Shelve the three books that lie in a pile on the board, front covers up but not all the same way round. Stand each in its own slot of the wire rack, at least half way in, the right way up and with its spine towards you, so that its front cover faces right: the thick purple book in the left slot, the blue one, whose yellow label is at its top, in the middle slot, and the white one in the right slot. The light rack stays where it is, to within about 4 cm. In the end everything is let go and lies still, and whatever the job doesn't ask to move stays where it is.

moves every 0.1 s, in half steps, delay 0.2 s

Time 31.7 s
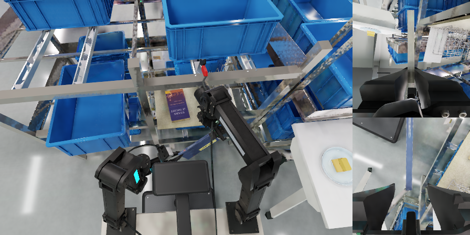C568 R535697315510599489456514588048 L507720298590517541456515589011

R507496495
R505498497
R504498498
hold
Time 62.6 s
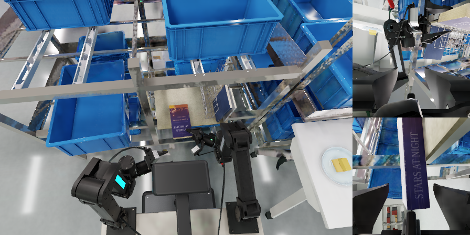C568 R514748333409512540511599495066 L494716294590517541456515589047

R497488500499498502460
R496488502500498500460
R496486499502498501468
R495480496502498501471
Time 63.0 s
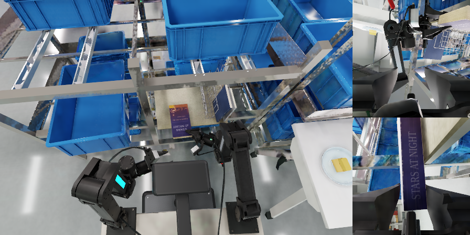C568 R514748333409513540511599494033 L494716294590517541456515589047

R497472492504498501471
R497452479504498501471
R498436469
R497438473506498502490
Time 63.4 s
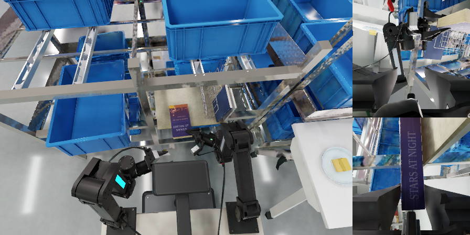C568 R514745332409514540511599492030 L494716294590517541456515589047

R496446480509498502490
R497464492509498502490
R496474499509496502490
R496482502509496502490
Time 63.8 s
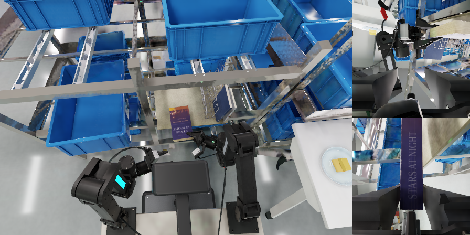C568 R514737327410514540512599490029 L494716294590517541456515589047

R496482502509496502490
R496482502509496502490
R496482502509496502490
R497484500509498502490
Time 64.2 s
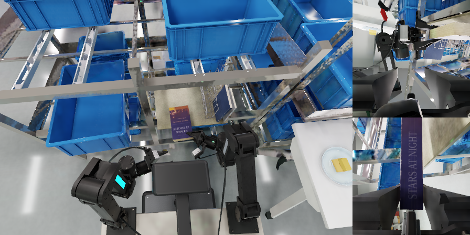C568 R514737327410514540511599490029 L494716294590517541456515589047

R497490500507498501490
R498494499
hold
hold
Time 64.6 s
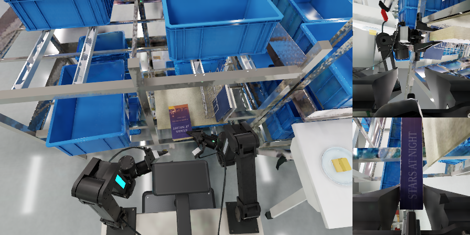C568 R514735327409512540511599494029 L494716294590517541456515589047

hold
hold
R498480490486510504490
R497460482474518509490
R497448482470524514490
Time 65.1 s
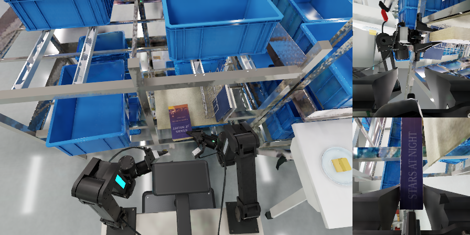C568 R514734326409512540510599493029 L494716294590517541456515589047

R503448484467528514490
R505450488466530515490
R506454490466530515490
R511460491464530517490
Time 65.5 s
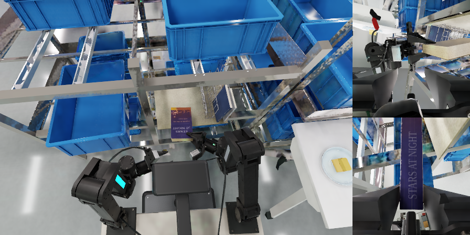C568 R513724322414514549501597474029 L494716294590517541456515589047

R512462492466530518490
R515462495467530517490
R515464495467530517490
R518466497469532518490
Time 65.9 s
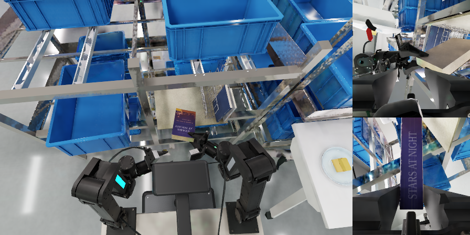C568 R515715319422517560486589456029 L494716294590517541456515589047

R520472499469532518490
R523472501469532518490
R524472502469532518490
R529476504470532519490
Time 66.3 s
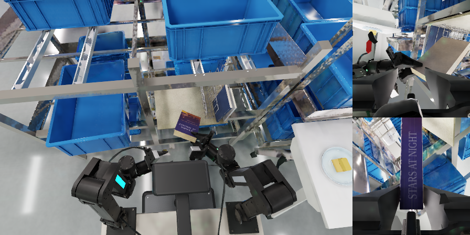C568 R517708317431522569469577445029 L494716294590517541456515589047

R530480505470534519490
R530478508472534521490
R531476510475534520490
R532474515476536522490
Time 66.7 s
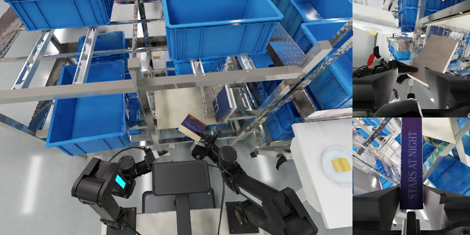C568 R522704316442529576450562439029 L494716294590517541456515589047

R535474517478536523490
R538476520479536521490
R540476521480538523490
R544478522482538521490
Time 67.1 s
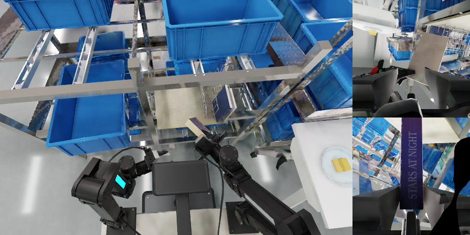C568 R528701316454536581432544442029 L494716294590517541456515589047

R546480524483538523490
R547482528483538523490
R550482530485540524490
R552484532486540522490
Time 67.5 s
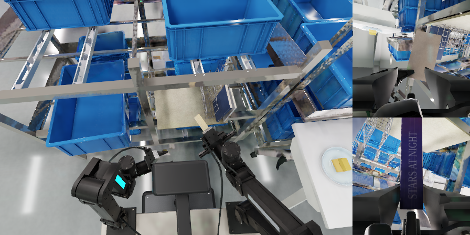C568 R535700319467543584416527453029 L494716294590517541456515589047

R549488532489536519490
R536488526494528513490
R530488523498522511490
R527486523499520510490
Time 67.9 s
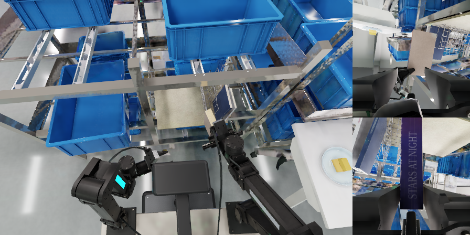C568 R543700323479549585405512470029 L494716294590517541456515589047

R526484522499520510490
R523484520501516508490
R521484518502516507490
R520486520500514506490
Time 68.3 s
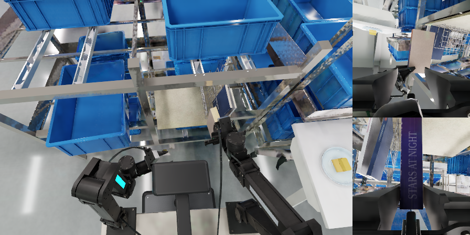C568 R547701325485551584402506479029 L494716294590517541456515589047

R520484520500514506490
R521484518503514505490
R514484515505510504490
R508484512504508501490
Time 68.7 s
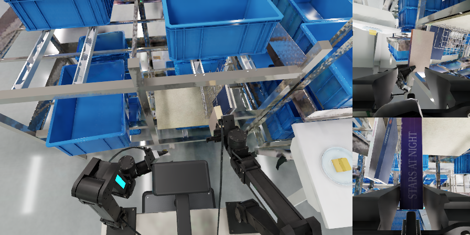C568 R550701326488553584401502485029 L494716294590517541456515589047

R506482511506506500490
R506482511506506500490
R506482511506504500490
R506482511506504500490
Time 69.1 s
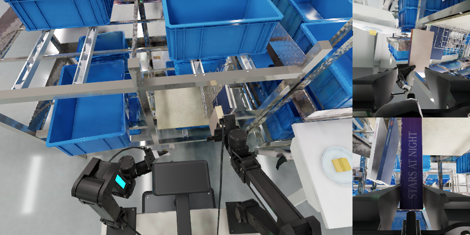C568 R550702326489554584401501487029 L494716294590517541456515589047

R505486510506504500490
R505490507
R502494504
R500496503
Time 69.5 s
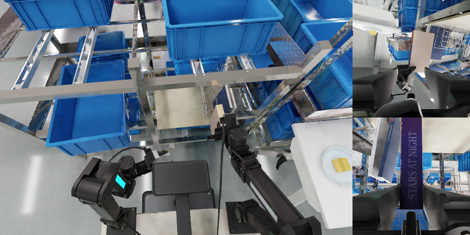C568 R551700327490552585401501488029 L494716294590517541456515589047

hold
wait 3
R498508517
R497518537499500502490
R495520549
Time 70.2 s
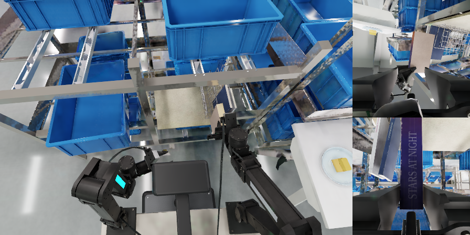C568 R551700328491551585401501489029 L494716294590517541456515589047

R491516553
R489512556
R489512556
R490514555
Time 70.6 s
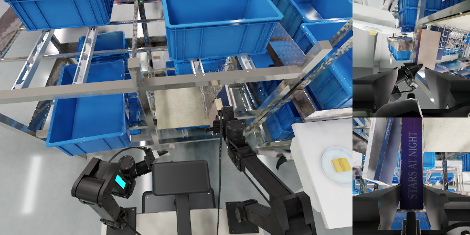C568 R550704338491552585401501490029 L494716294590517541456515589047

R491514553
R494510532
R493510526
R495512527
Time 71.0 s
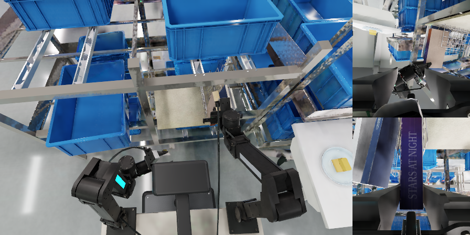C568 R549706348491552585401500490029 L494716294590517541456515589047

R495514527
R496510517
R494510513
R495512512
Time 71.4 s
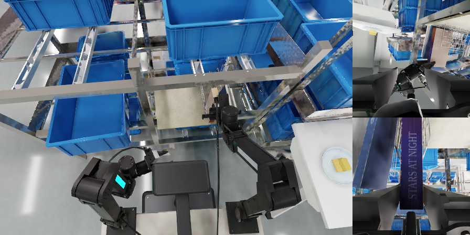C568 R549708353491552585401500490029 L494716294590517541456515589047

R497514510
R497514510
R495510506
R496510505
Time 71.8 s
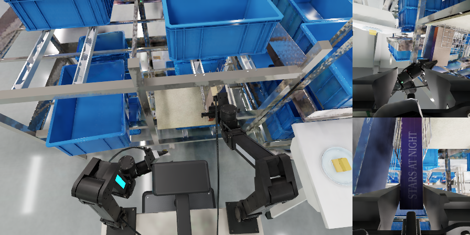C568 R548710356491552585401500490029 L494716294590517541456515589047

R496512505
R495510503498498499514
R497508500498498499514
R497506500498498499512
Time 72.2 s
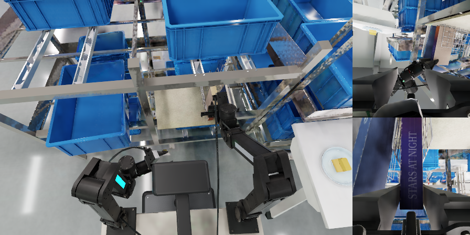C568 R548711357491551585401500490029 L494716294590517541456515589047

R499522489491498498500
R499528486489498498500
R499528486489498498500
R498524487491498498500
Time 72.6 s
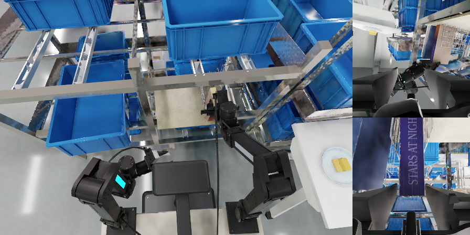C568 R548708359491548587401500490042 L494716294590517541456515589047

R498518490494498498500
R498512493
R500506497
hold
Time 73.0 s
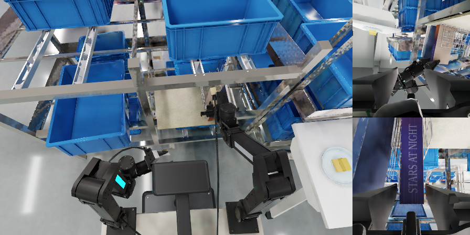C568 R548711358491551585401501489042 L494716294590517541456515589047

hold
R503496469
R506492444
R505486454
R504482464
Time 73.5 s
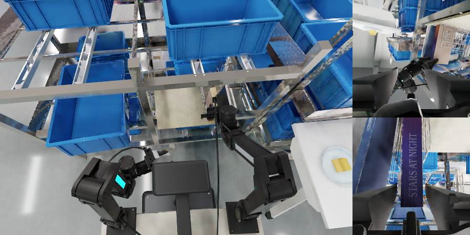C568 R548712353491553585401501489042 L494716294590517541456515589047

R504482464
R505482467
R505486473
R505490478
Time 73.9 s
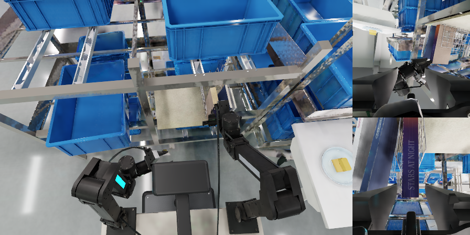C568 R549709345490552585401501488042 L494716294590517541456515589047

R504490483
R505488485
R503488487
R503488487
